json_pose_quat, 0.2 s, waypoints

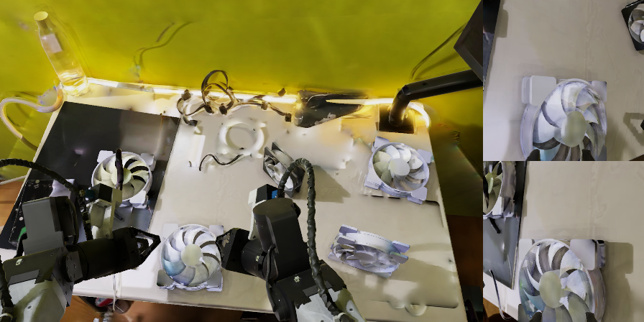R 276 130 86, 21 69 -69, 31 -72 -62, 28. L 221 258 85, 65 -31 -69, 32 -71 62, 28. Camera 71 11 754, 48 21 -85, 41 -91 0
{"right": {"position": [0.276, 0.130, 0.086], "rotation": [0.360, -0.913, -0.109, -0.157], "gripper": 0.028}, "left": {"position": [0.221, 0.258, 0.085], "rotation": [0.266, 0.879, 0.270, 0.289], "gripper": 0.028}}

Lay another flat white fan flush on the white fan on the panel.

{"right": {"position": [0.274, 0.135, 0.082], "rotation": [0.359, -0.913, -0.098, -0.165], "gripper": 0.038}, "left": {"position": [0.224, 0.256, 0.079], "rotation": [0.269, 0.885, 0.256, 0.283], "gripper": 0.038}}
